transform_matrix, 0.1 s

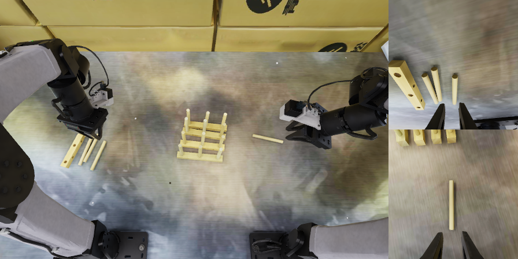R 288 -257 70, 12 50 -86, 97 -24 -1, 25. L 282 297 60, -26 5 -97, -25 -97 2, 19. Camera 78 10 572, 40 1 -92, 1 -100 0
right matrix: 0.210 0.971 0.117 0.288 0.834 -0.240 0.497 -0.257 0.510 -0.006 -0.860 0.070; gripper: 0.025
left matrix: 0.934 -0.246 -0.258 0.282 -0.242 -0.969 0.048 0.297 -0.261 0.018 -0.965 0.060; gripper: 0.019

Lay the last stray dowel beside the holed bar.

right matrix: 0.209 0.971 0.118 0.288 0.834 -0.240 0.497 -0.257 0.510 -0.005 -0.860 0.070; gripper: 0.026
left matrix: 0.944 -0.257 -0.209 0.290 -0.251 -0.966 0.052 0.295 -0.216 0.003 -0.976 0.077
